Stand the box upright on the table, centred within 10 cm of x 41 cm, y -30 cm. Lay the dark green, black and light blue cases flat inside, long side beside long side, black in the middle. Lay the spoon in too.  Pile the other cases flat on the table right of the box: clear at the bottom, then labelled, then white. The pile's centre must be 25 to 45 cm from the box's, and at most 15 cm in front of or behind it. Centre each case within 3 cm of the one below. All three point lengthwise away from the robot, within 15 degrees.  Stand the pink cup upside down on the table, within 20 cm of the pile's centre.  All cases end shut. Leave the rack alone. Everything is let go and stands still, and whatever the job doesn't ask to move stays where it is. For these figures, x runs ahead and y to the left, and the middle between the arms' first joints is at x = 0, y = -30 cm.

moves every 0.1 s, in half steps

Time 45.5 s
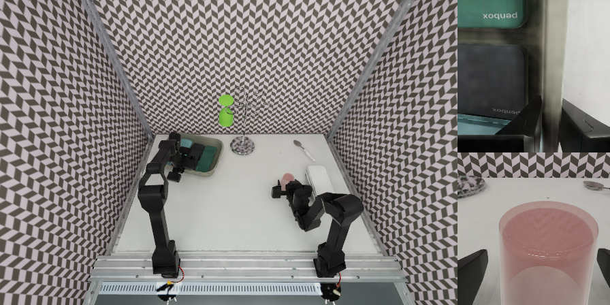C550 R572710382497525597600500503081 L436712399505598520475520405007

L500500498500500500494
L500500498500500500494
L502500500500500500494
L500500500
hold
R500490500 L507500493500498500494
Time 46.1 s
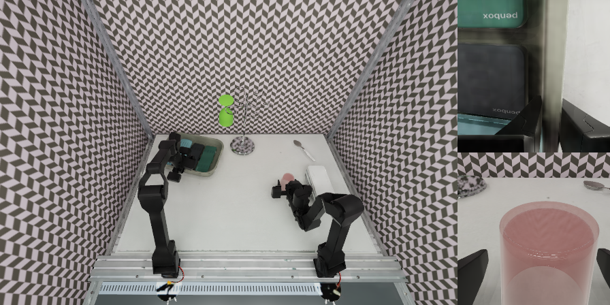C550 R572709382497525597600500503081 L437712398505598520475520405007

R502482500 L518502485
R500464500 L534500474500494500494
R500448500 L545500464500494500494
R500442502 L561500451500492500494
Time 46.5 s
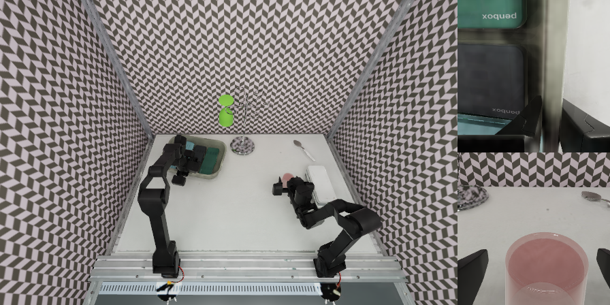C550 R572701382497525597600500503081 L444712393504598520479520404007

R505446503 L570502444500488500494
R513460514494496499500 L577500440500488500494
R520474523489494498500 L575500441500488498494
R533488539485490494493 L578498442500488498494
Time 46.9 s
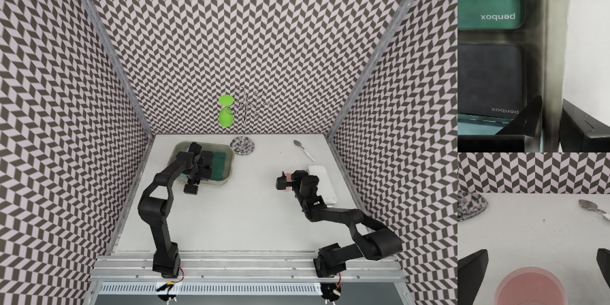C550 R575694385495530595600499505078 L458712381502598520487520403007

R541496550483488493493 L578500442500488500494
R555500562479484493493 L580500446502488500494
R558502567474482492500 L580500446502488498494
R563500571474482492490 L580498448500488498494
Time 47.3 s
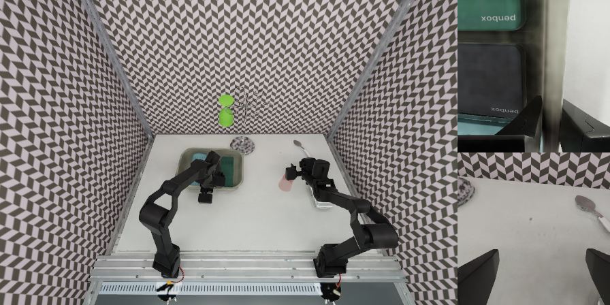C550 R586694398487544589599497516065 L474712370500598520495520402007

R560500569474484492500 L582498448500488498494
R562502569474484492490 L583498450500488498494
R563502571474482492500 L583500450500488500494
R563502571474482492490 L583498452500488500494
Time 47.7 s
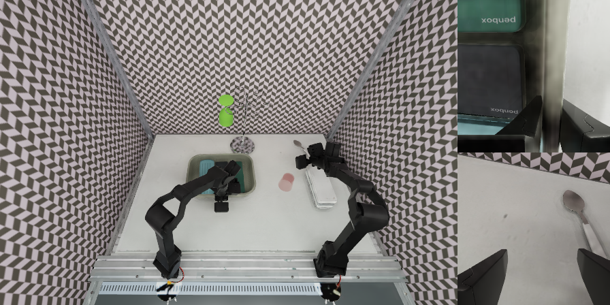C550 R599694412481560578596495528053 L491712360498598520504520402007

R562502569474484492500 L585498453500488498494
R562500567474484492491 L583498454500488498494
R560500567474484492500 L584498456500488498494
R550500556479486493493 L573498463500490498494
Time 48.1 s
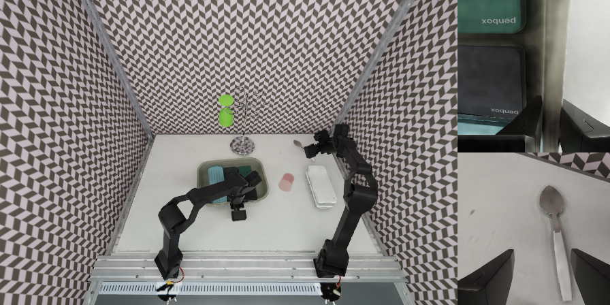C550 R610694424477572565593496537042 L505712351496598520511521403007

R544502547481488495500 L564498469502490498494
R530504532487492496500 L545500478500494500494
R519504519491494497500 L534498486500496500494
R506502509 L515498493
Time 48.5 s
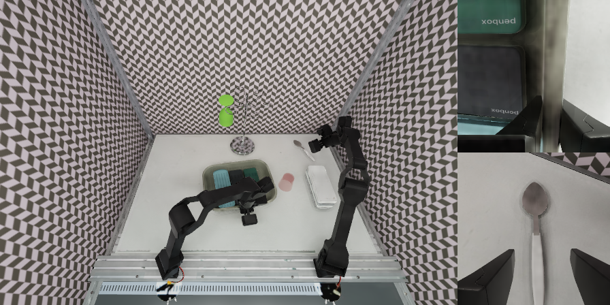C550 R617695431475579556590498544041 L515712347495598521515521403007

R503500504 L506498497
hold
hold
hold
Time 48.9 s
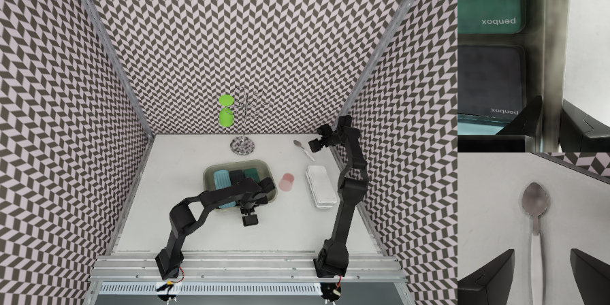C550 R617695432475579556590498544041 L515712346495598521516521403007

hold
R498508500 L500498502500500498514
R498510502 L500498502500500498514
R497518505 L500496498500500500526
R497524507 L500498500500500500510
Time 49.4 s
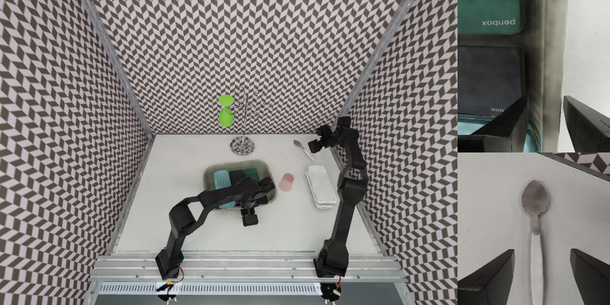C550 R617697432475579556590498544041 L516711346496598520515520403030

R496534511500498502500 L498496500500500500514
R494542513 L500496500500500500506
R492548513 L499476496502498500505
R490552514500498502500 L501456492
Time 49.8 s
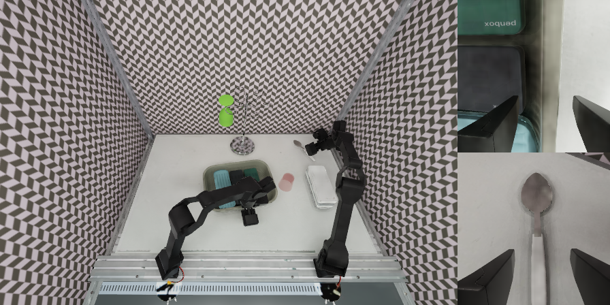C550 R616706435473579556589498545041 L516708346496598520515521403040

R494546513 L492440489
R494542513 L484434487
R497534509 L452450490
R499528504 L426468492
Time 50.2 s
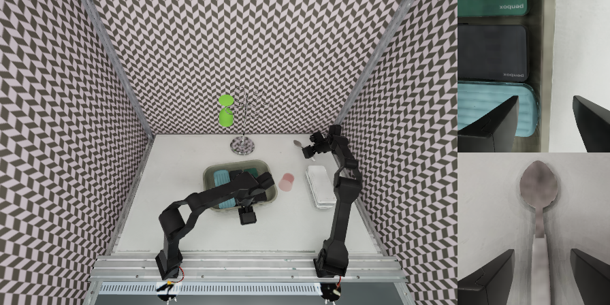C550 R615713437472578556589499546041 L510697343496598521516521404040

R500526502 L394480498
R500524500 L380480496498502502500
R500520500 L371480495
R498516500 L371480495
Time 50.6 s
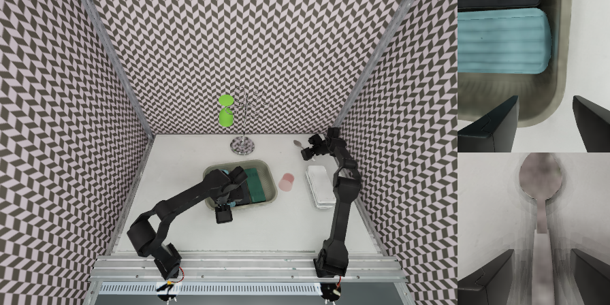C550 R614718437472578556589499546041 L486692343496598520515521403040

R500512500 L381482494
R500510500 L392482496
R500508500 L422488497
R500508500 L449494496
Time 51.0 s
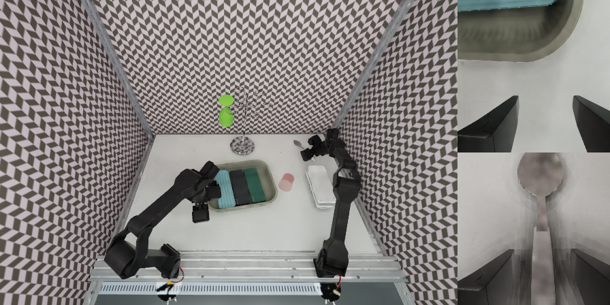C550 R614719437472578556589499546041 L467689342496598520515521403040

R500506500 L477498498
L492500499
R500500500500500502460
R500502500500500502460
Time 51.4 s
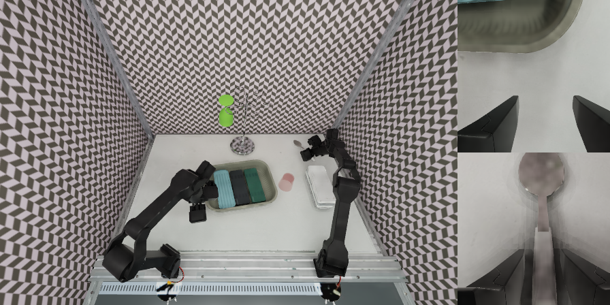C550 R614720437472578556589499546019 L465689342496598520515520403040

R500502500500500500473
R500504498500500500488
R500500498500500500488
R500502500500500500488
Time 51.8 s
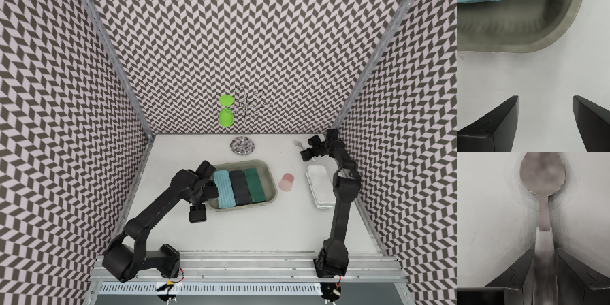C550 R614720437472578556589499546012 L465689342496598520515520403040

R500482500
R500462498
R499428492
R498400488
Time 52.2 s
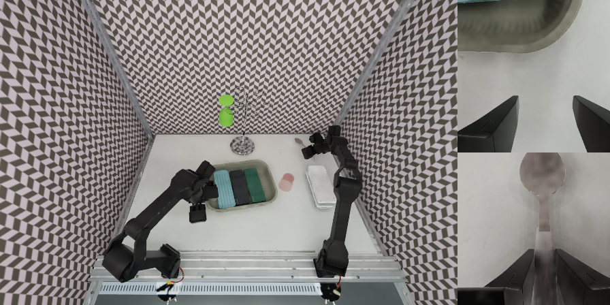C550 R614711436472578555589500546012 L465689342496598520515520403040

R500412488
R501436492
R499470496
R498488498
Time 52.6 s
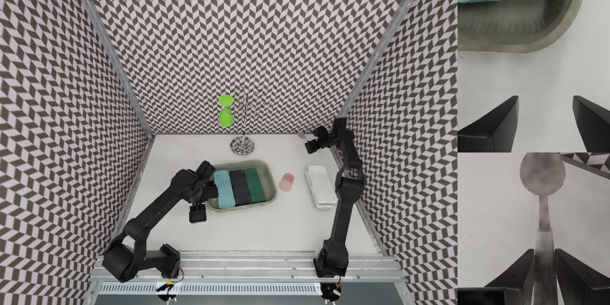C550 R614700435472578556589499545012 L465689342496598520515520403040

hold
hold
R502496502
R502496502
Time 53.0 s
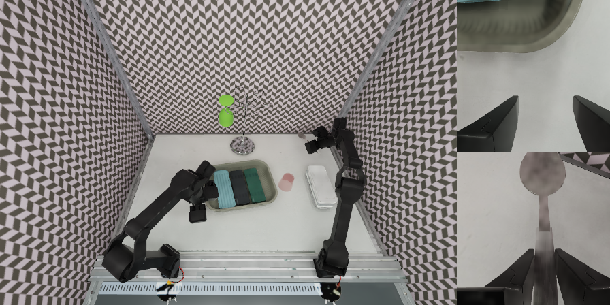C550 R614700435472578556589499545012 L465689342496598520515520403040

R500496500
hold
hold
hold
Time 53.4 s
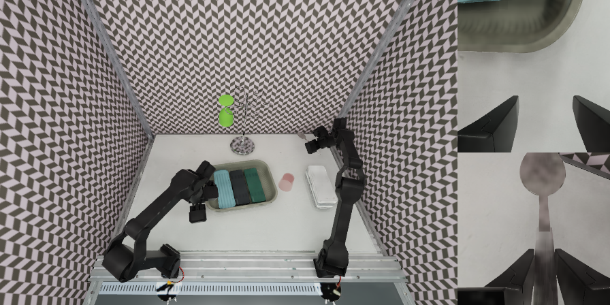C550 R614700435472578556589499545012 L465689342496598520515520403040

hold
R485498494
R469498487498502500490
R435500472496502499490
R408502461494504499490
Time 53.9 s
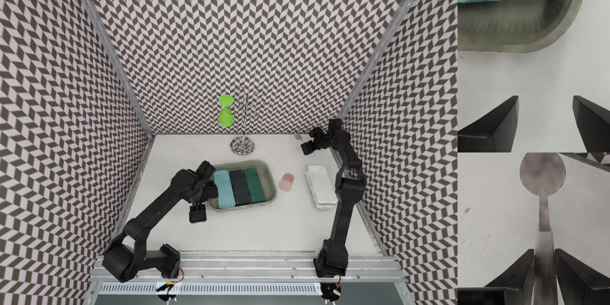C550 R606700431473579555590500545012 L465689342496598520515520403040

R388504452493506497490
R380504447493506497490
R377502446493506497490
R379502445494506499490
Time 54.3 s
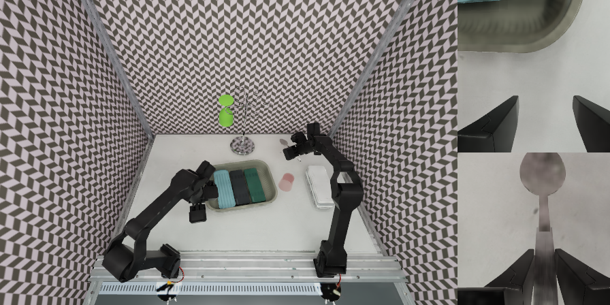C550 R581700420477582552591499541012 L465689342496598520515520403040

R383500441496506499490
R384502436498506498490
R385502432498506500490
R389500431500506500490
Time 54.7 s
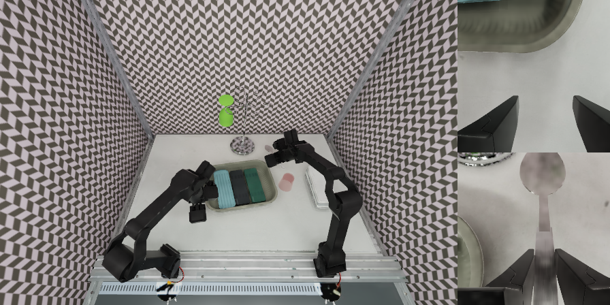C550 R558699408479583551593499538012 L465689342496598520515520403040

R392500425502506502490
R394500423504506501490
R395500418505508503490
R399498416505508503490
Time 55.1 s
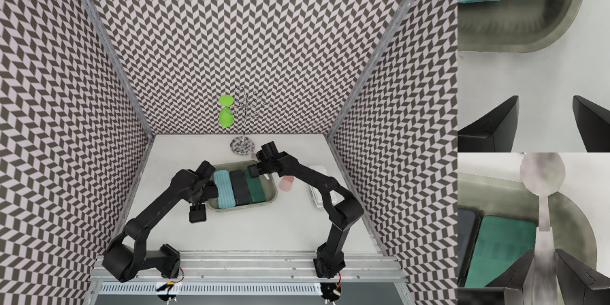C550 R536699392481582554594499534012 L465689342496598520515520403040

R402498413507506503490
R402498413507506503490
R417504427507506503490
R433506440507506503490
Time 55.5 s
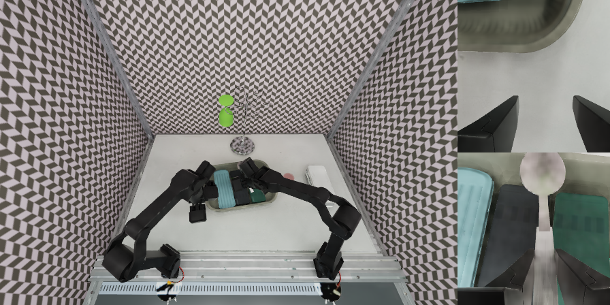C550 R518699376482579559595500530012 L465689342496598520515520403040

R461530464
R476550480
R493560495
R498558498
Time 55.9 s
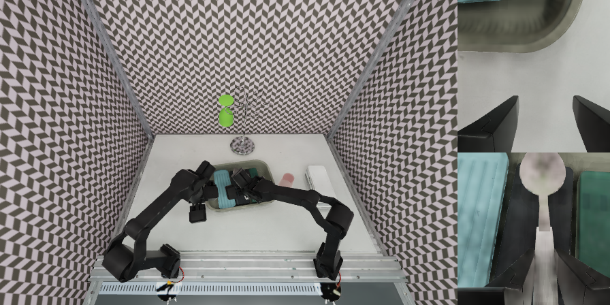C550 R513708372482578560596499529012 L465689342496598520515520403040

R500544500
R500534500
R500518500500502500523
R502508498500500500523
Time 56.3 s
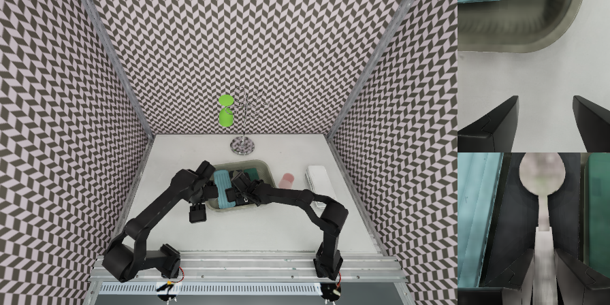C550 R513713372482578560596499529024 L465689342496598520515520403040

R502500500500500500521
hold
hold
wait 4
R500488500
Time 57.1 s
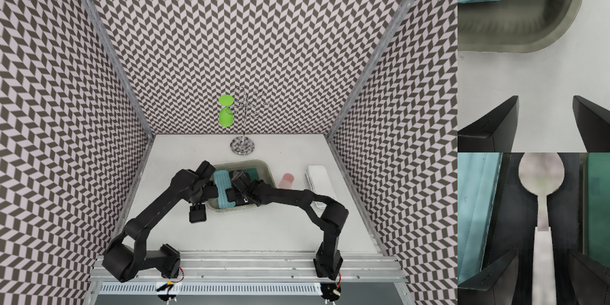C550 R513713372482578560596499529035 L465689342496598520515520403040

R500472500
R507444491
R515426483
R526420473
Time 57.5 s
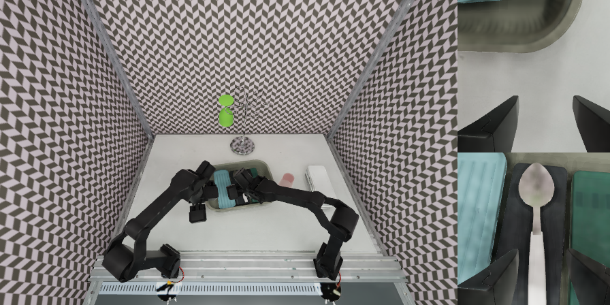C550 R516702370482578560596499529035 L465689342496598520515520403040

R533424466
R526442471
R519462481
R509482492
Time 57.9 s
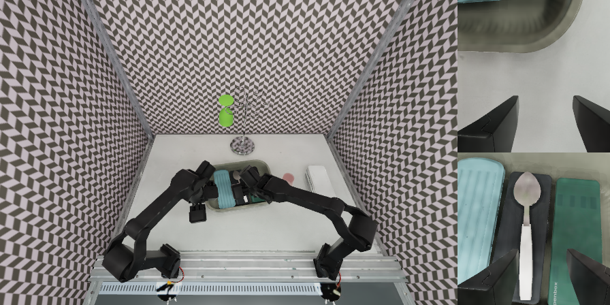C550 R520692365482578560596499529035 L465689342496598520515520403040

R502494498
hold
hold
hold
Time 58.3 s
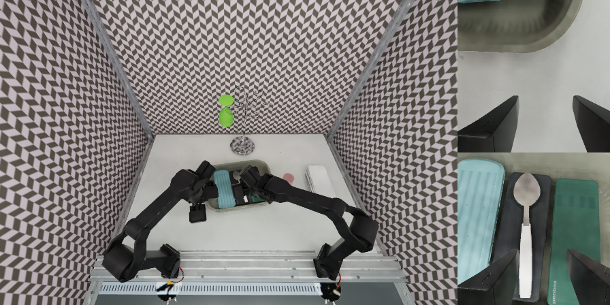C550 R520691365482578560596499529035 L465689342496598520515520403040

hold
hold
hold
hold
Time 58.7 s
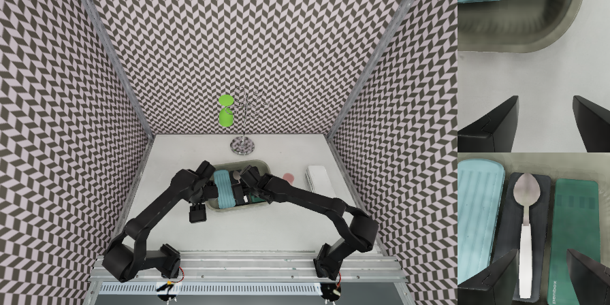C550 R520691365482578560596499529035 L465689342496598520515520403040

hold
hold
hold
hold
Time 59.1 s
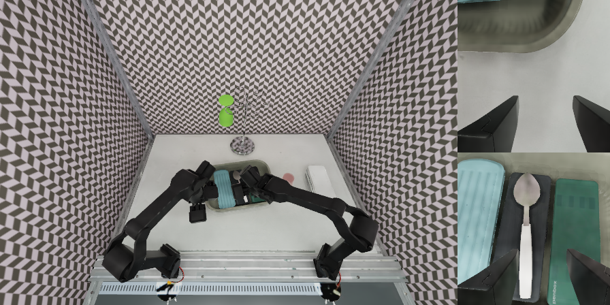C550 R520691365482578560596499529035 L465689342496598520515520403040

done
